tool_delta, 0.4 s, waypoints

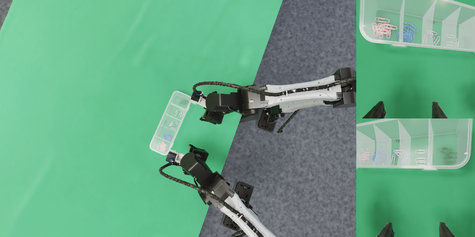R 102 834 91, -49 87 -12, 35 31 88, 50. L 39 836 -66, -28 87 40, 34 -30 89, 52. Camera 961, 0 100 8, 100 0 0

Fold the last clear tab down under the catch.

done
